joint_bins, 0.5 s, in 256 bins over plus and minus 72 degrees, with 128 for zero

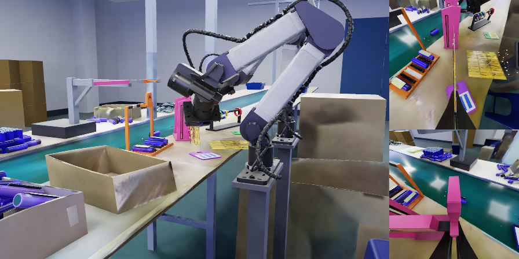R joints -7 83 33 19 -33 -19, 382 -173 118, 77 46 -44, 52 -86 1, 8. L joints 9 54 23 -29 51 51, 211 122 100, 42 -72 -55, -85 -53 4, 2. Camera -165 1025 258, 39 -90 -18, -92 -39 0

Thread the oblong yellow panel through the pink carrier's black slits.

128 128 128 128 128 128 0 128 128 128 127 128 128 0
